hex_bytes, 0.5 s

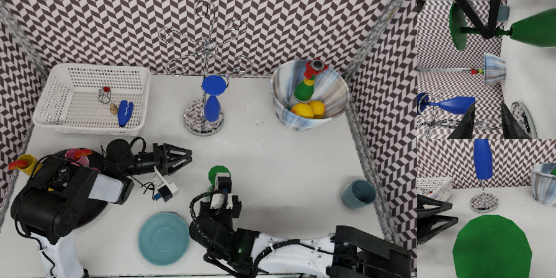R 50 724 273, -3 24 97, 100 4 2, 7. L -36 725 350, 98 1 20, -1 100 -1, 35. Camera 851, 3 87 49, 100 -3 0

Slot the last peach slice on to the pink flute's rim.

7F08017D78048067ECFFF8008008008008008009F1
